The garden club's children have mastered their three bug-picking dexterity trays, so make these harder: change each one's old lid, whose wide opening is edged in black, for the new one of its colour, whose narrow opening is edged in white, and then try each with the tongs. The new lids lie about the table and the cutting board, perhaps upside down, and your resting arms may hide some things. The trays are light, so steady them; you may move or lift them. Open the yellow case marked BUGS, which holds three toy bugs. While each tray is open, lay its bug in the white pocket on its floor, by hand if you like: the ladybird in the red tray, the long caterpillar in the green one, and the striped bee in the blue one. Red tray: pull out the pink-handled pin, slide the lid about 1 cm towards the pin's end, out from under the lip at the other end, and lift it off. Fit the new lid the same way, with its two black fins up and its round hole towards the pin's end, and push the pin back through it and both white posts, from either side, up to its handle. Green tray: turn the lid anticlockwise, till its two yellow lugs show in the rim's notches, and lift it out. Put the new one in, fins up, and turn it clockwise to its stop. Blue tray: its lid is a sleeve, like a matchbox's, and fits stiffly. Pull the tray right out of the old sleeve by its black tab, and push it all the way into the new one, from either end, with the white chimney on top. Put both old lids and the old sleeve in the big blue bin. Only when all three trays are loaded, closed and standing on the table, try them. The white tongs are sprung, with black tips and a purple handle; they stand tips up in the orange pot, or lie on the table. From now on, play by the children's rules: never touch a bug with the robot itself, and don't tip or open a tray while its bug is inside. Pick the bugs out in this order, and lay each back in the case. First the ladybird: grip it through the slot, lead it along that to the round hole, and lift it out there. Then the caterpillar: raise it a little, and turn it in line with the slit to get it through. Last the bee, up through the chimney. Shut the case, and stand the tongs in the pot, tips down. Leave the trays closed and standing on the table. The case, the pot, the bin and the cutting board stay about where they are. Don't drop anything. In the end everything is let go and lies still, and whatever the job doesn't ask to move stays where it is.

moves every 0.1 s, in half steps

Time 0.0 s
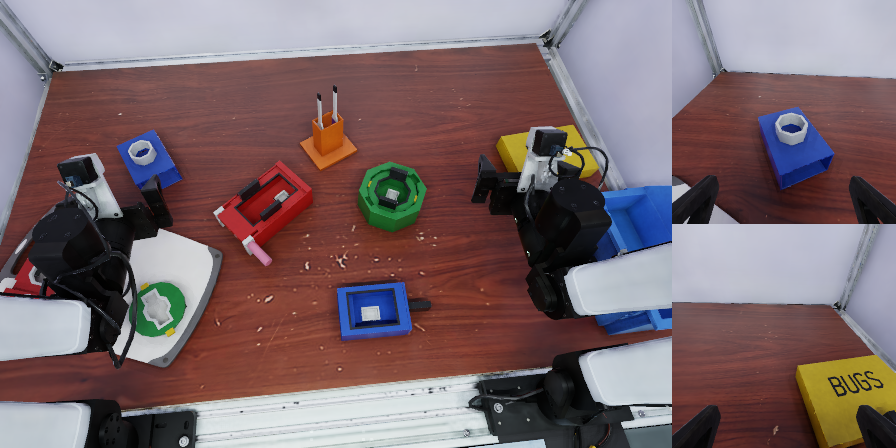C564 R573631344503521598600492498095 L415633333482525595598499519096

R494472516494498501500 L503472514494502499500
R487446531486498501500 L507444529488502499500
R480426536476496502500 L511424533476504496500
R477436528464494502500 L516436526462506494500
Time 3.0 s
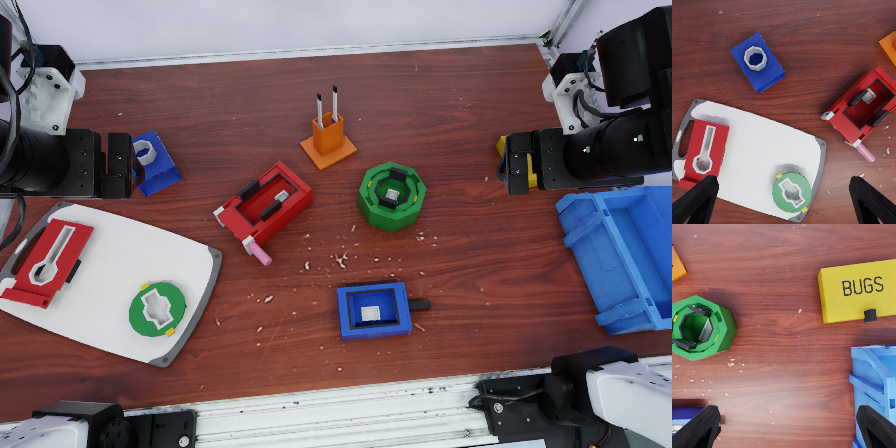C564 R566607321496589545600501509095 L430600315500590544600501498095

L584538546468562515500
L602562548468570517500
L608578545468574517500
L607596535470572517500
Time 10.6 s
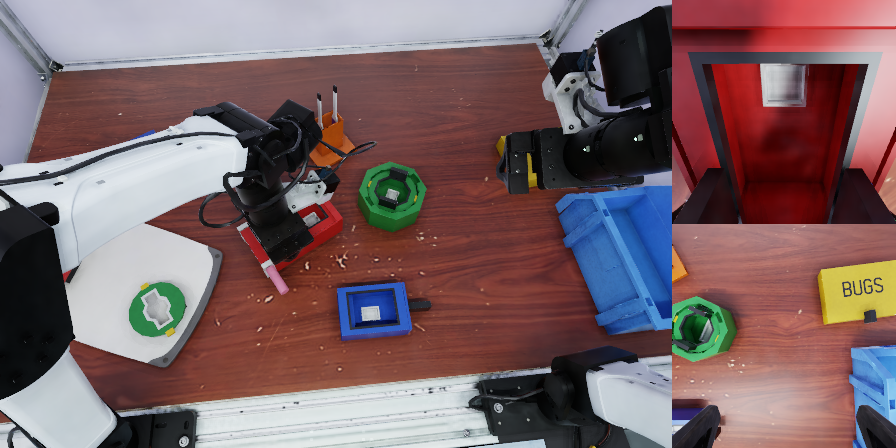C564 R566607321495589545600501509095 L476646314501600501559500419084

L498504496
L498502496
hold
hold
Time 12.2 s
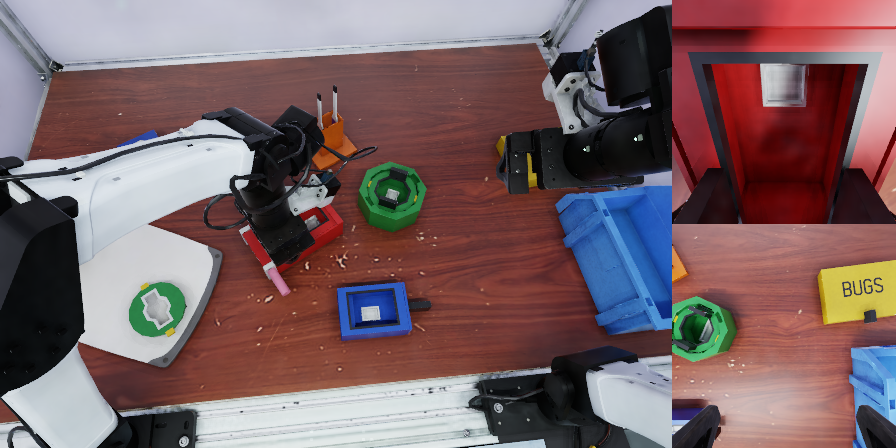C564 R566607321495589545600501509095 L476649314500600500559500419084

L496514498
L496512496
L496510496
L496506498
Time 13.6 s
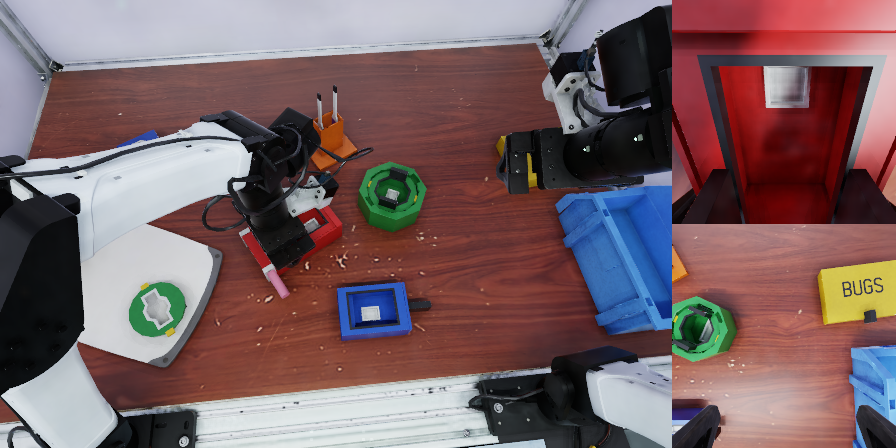C564 R566607321495589545600501509095 L476650314502600499559498419094

hold
hold
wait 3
L498470500506500497500
L498442500515500491500
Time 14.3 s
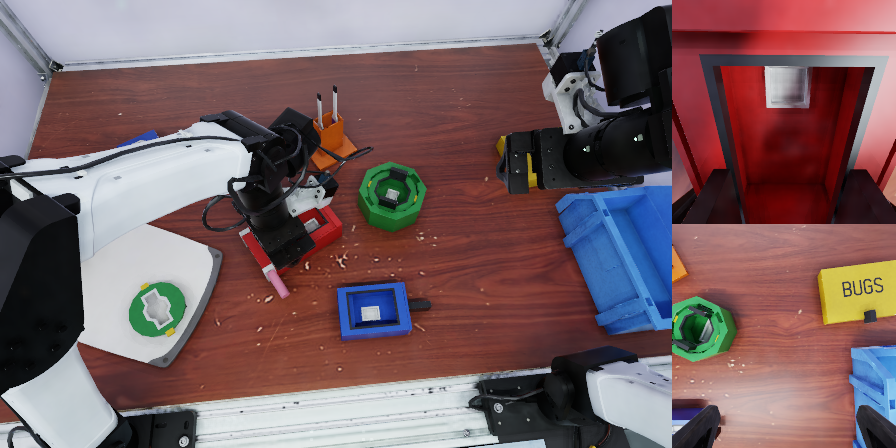C564 R566607321495589545600501509095 L476650314502600499559498419094

R496496478500498500500 L496426496517500488500
R492492455502496498500 L495416493521500486500
R479496444502492498493 L486428477515502489500
R470506439502492498493 L478446458509502495500
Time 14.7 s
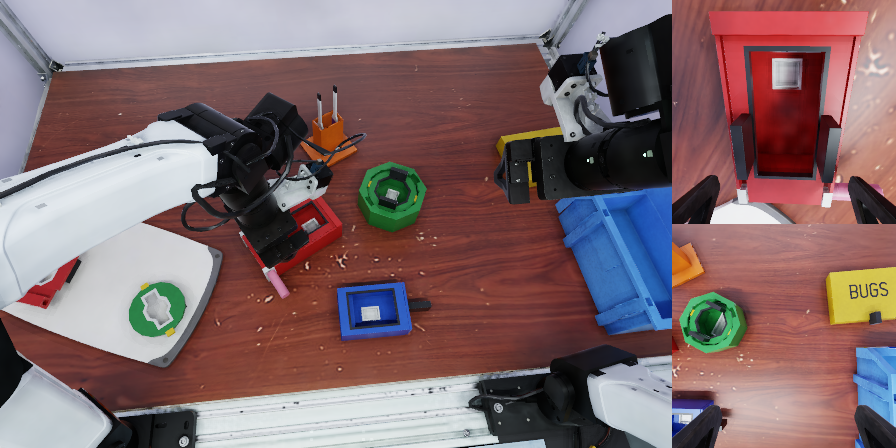C564 R562604317492587549599501515091 L475640312507599508559502419094

R444530452500488496483 L473456447
R421546466503486494486 L473456445
R398552478508484497481 L486454460
R384550491516486502487 L497454474
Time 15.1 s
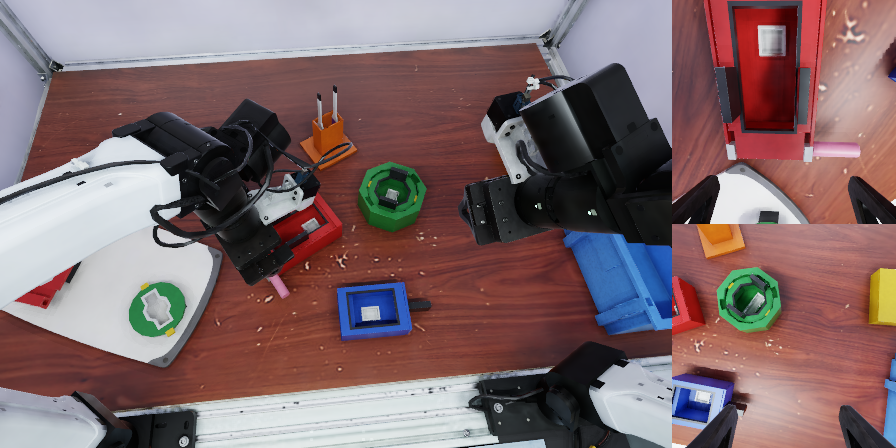C564 R546610309485587547595500531067 L471634305508599508559502419094

R376548494519488508483 L516460498
R370544493521490512489 L530458517
R369540487521492516485 L554464547
R367536481520492518490 L564482561502500500500
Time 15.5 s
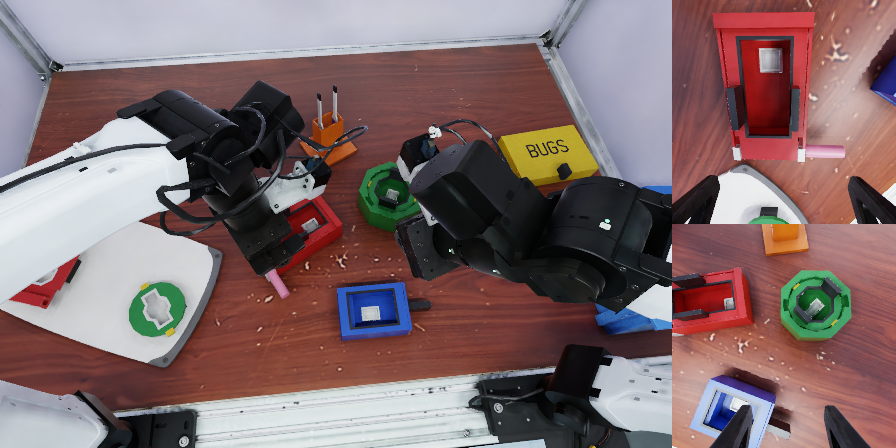C564 R524618303474583550589500545047 L477630308509599509558502419094

R370538471518492520485 L571510573
R373540463518492522490 L575528580
R373540459516494522492 L567536575
R374542457514494523500 L560538568
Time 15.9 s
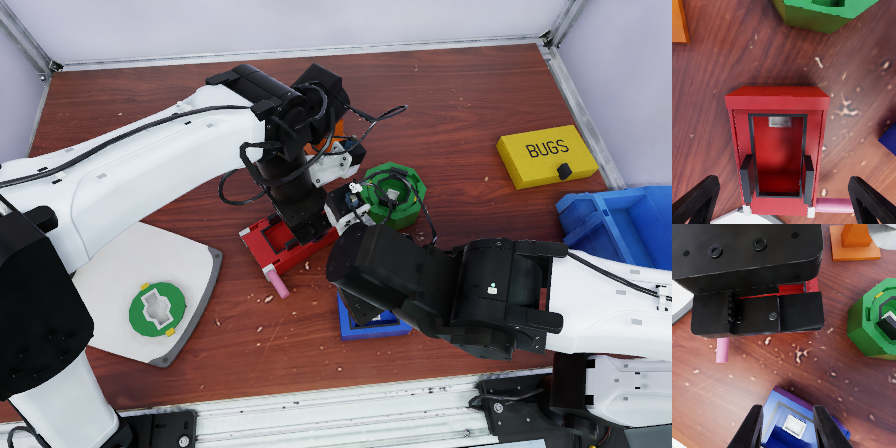C564 R502626293463578550583504556033 L487636320507600506559501419094

R381540468512496521500 L540520546
R390536477510498521500 L525500529506500497500
R405528505510504519500 L515488516508500497500
R409518523508506517500 L513484513508502497500
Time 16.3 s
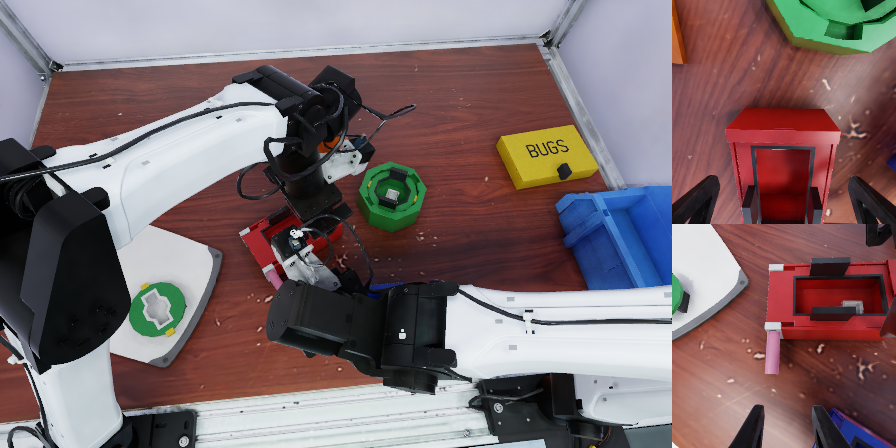C564 R486635288457576549579506560033 L490640323506600505559501419094

R437500530508506517500 L511486513506502497500
R463490525507506513500 L511486513506502497500
R488486517507506509500 L509488511506502497500
R495490514506506505500 L505494507
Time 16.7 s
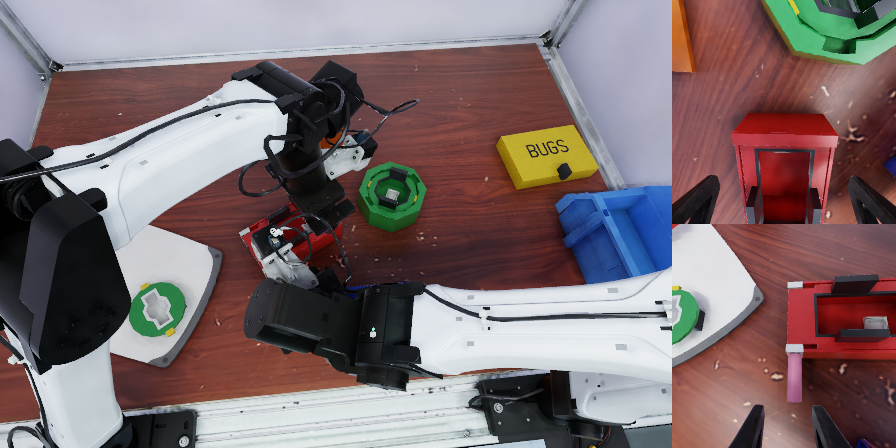C564 R480635289453573550579510560033 L491638324508599507559501419094

R499492514506506503500 L502496502
R501494514506506503500
R499494512504504502500
R499498508
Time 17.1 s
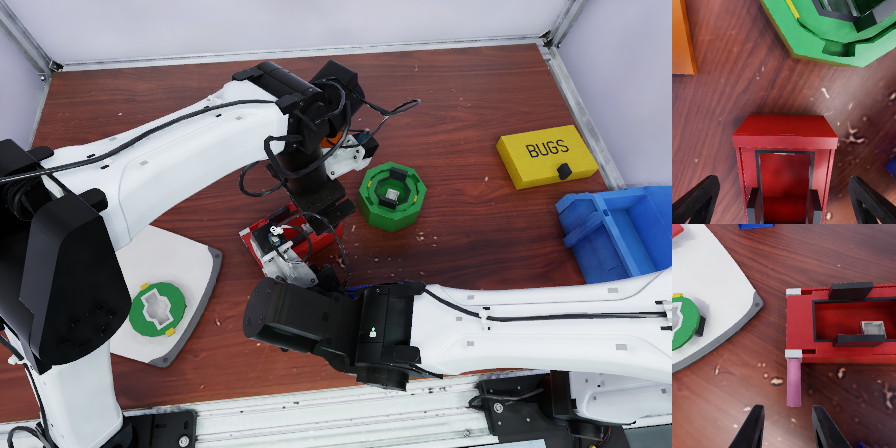C564 R480635290452571552580510560033 L492638324508599508559502419094

R501500506
R502500504
hold
hold
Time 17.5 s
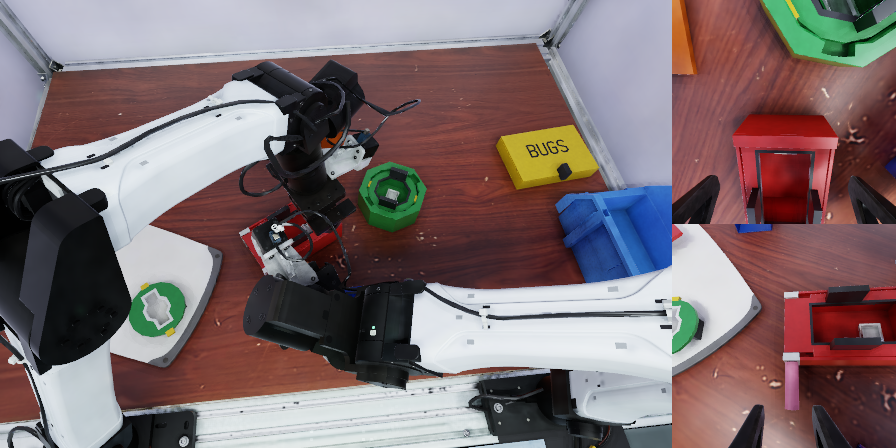C564 R480634291453571553580510559033 L492638324508599508558502419094

hold
R495520508501502494500 L496528500493500505500
R490536517501502488500 L492558501487500511500
R486550521500502482500 L492576501485498513500
R488554521500502482500 L494586501483498514500
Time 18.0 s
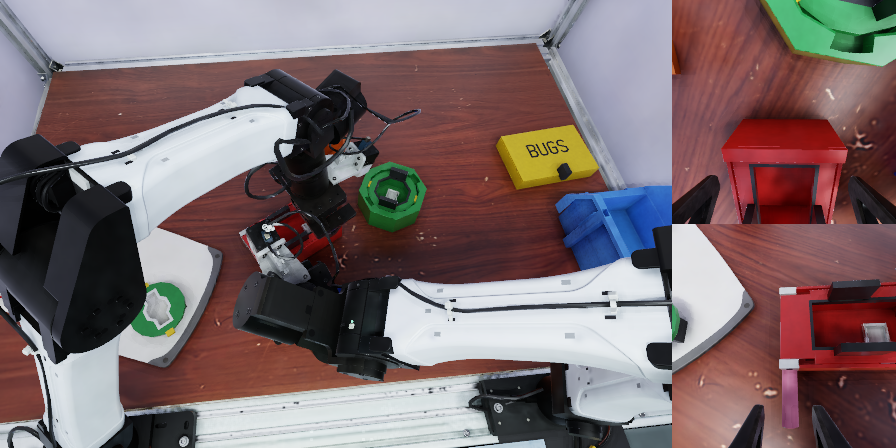C564 R478640293457573553582506557033 L491644324504600504558500418094

R490544515500500484500 L494560499487498511500
R497538512499500486500 L498532504493498505500
R501522506501498490500 L498514504
R506512503501498492500 L498510504
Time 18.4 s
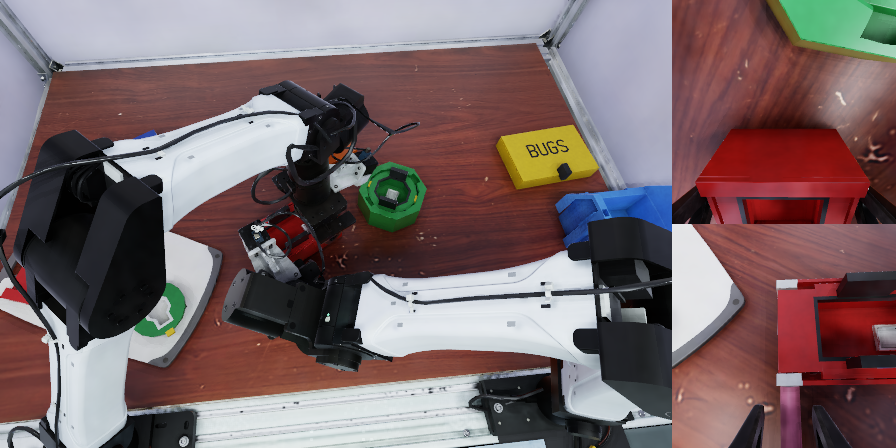C564 R476645295461575553582502557033 L491649324502600501558499419094

R506506499501498494500 L498512502
R506506499 L496512502
R506506499 L498512502
R506506499 L498510500
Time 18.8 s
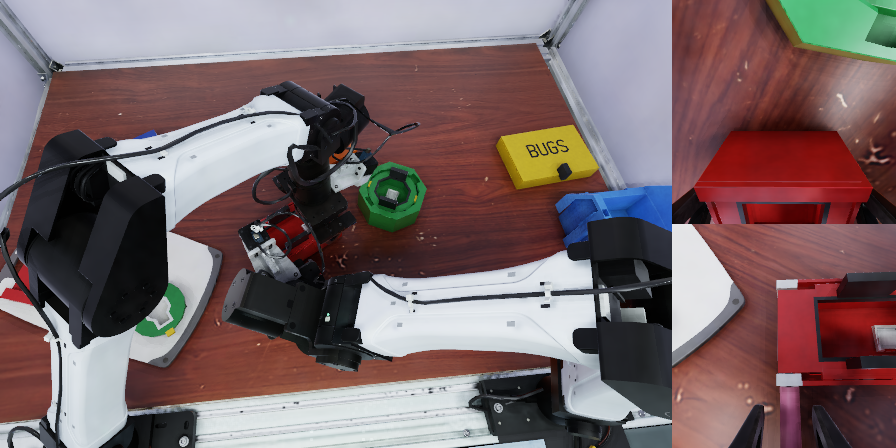C564 R476645295462575553582502557033 L491649324501600500558499419094

R506506499 L498508500
R504506498
R504504498
hold
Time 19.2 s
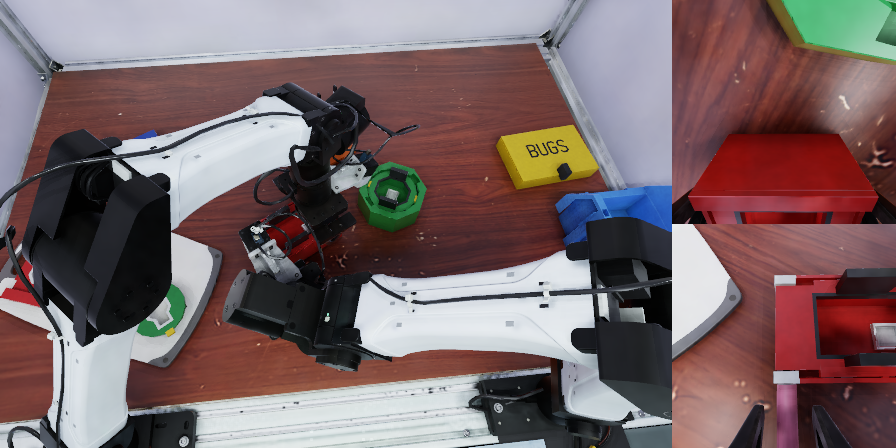C564 R477646295463576553582500557033 L491650324501600500558499419094

hold
hold
hold
R498500500500500500479 L498500500500500500481
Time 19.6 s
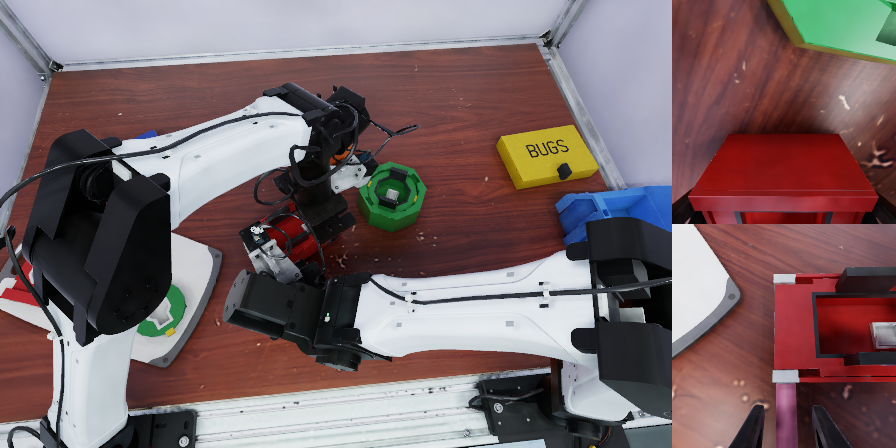C564 R477646295463576553582500557028 L491650324501600500558499419090

R498500500500500500479 L498500500500500500481
R498500500500500500489 L498500500500500500490
L498500500500500500492
L498500500500500500492
L498500500500500500492
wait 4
R510500483
R517500466
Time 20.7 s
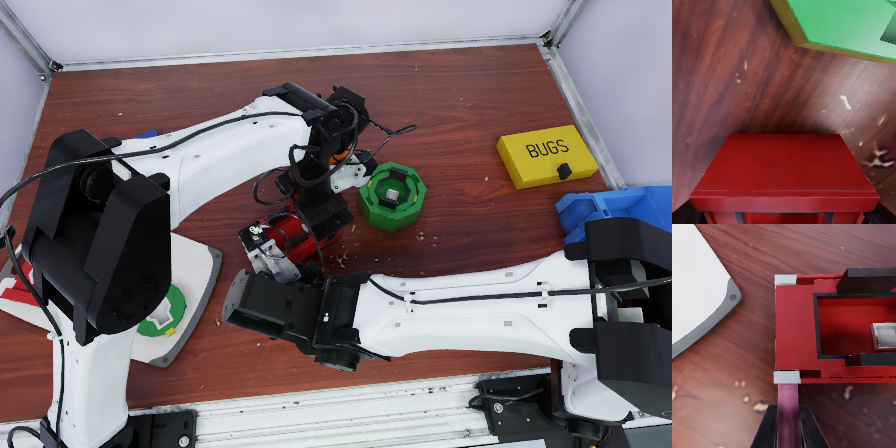C564 R477646295463576553582500557014 L491650324501600500558499419084

R528502457
R537502449
R542502444
R542500446494498501500
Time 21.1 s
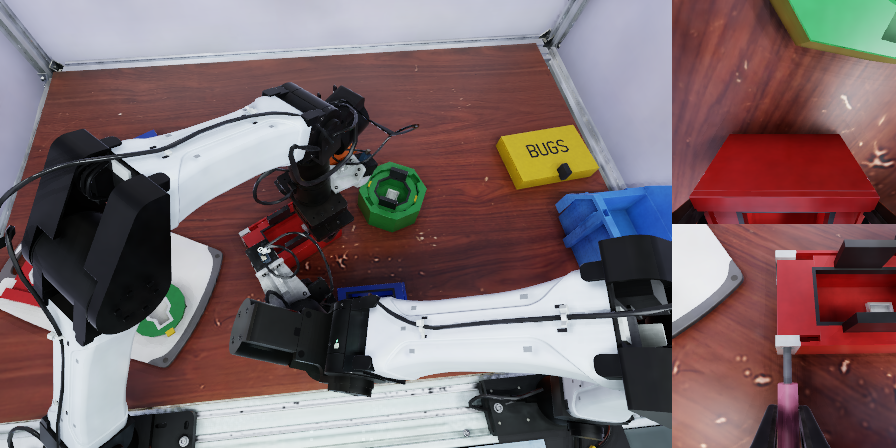C564 R481646289464575555582497557014 L491650324501600500558499419084

R542500446494498501500
R540498446494498501500
R530498461
R528496465
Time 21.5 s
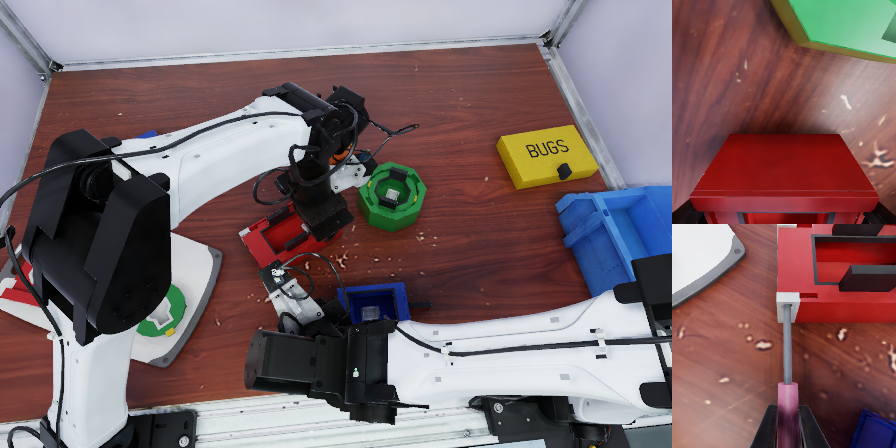C564 R485646283464576554582497558014 L491650324501600500558499419084

R525496468
R528496465
R523496474
R520496478
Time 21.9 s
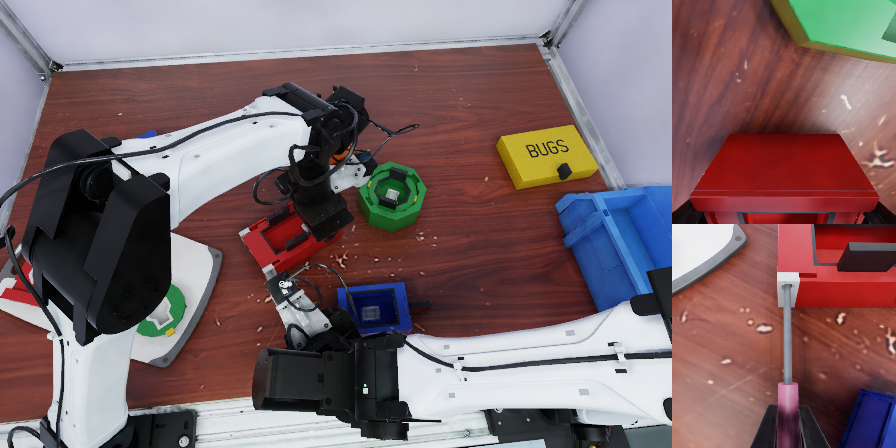C564 R487647279464576554582497558014 L491650324501600500558499419084

R520496478
R520496476
R522496476
R522494478
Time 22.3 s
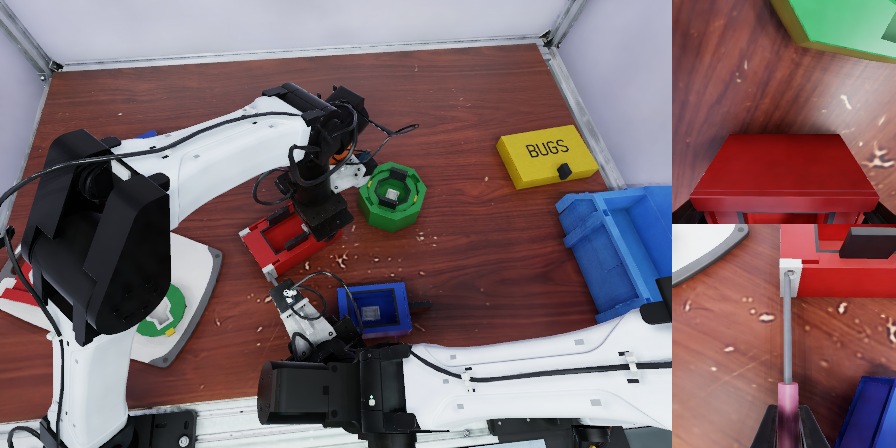C564 R489647276464577553581498558014 L491650324501600500558499419084

R520494484
R517492490
R515494493
R515494495
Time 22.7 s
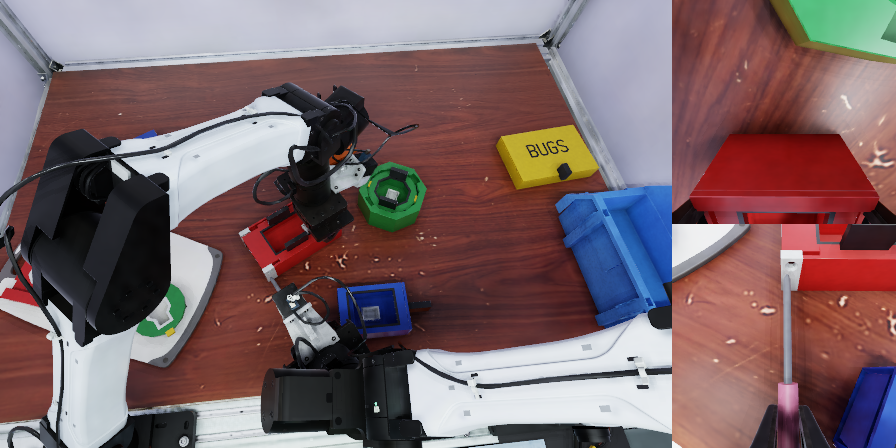C564 R489647275464577553581498558014 L491650324501600500558499419084

R512494497
R512492497
R512492497
R510494497
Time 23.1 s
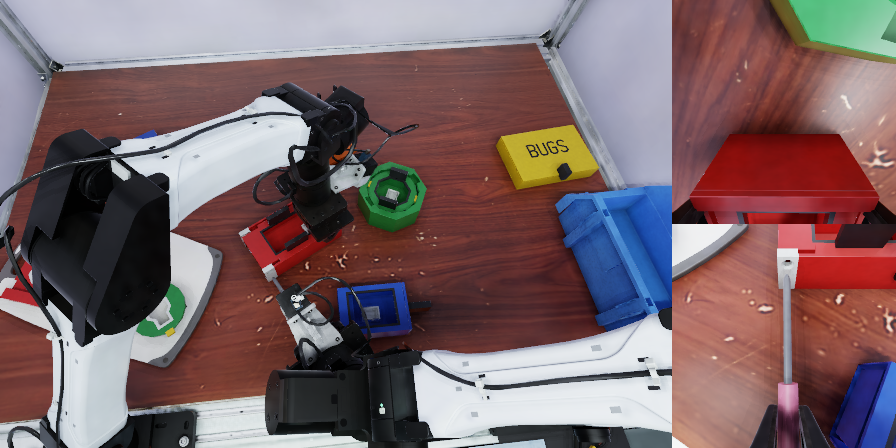C564 R491646275463577553581499558014 L491650324501600500558499419084

R504496498
hold
hold
hold
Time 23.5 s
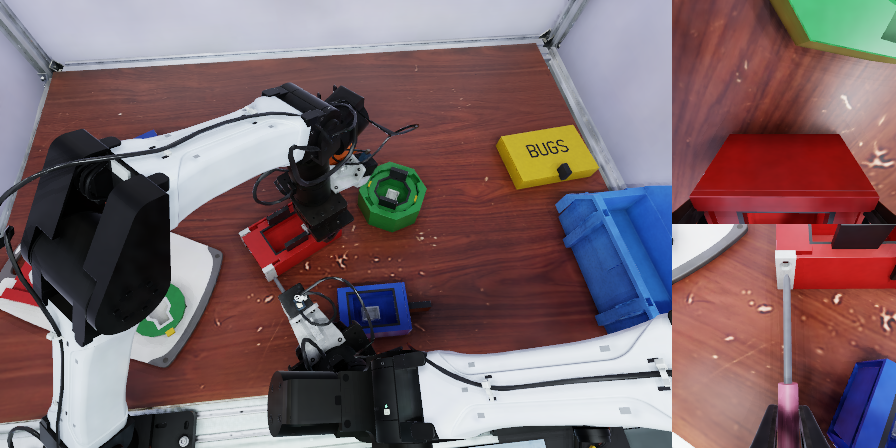C564 R491646275463576553582500558014 L491650324501600500558499419084

R496482500500500500494 L500500498500500500514
R494462499500500500494 L500500498500500500512
R476450500498502502495 L500474500504500496509
R456442502496502504490 L505442507513500489500
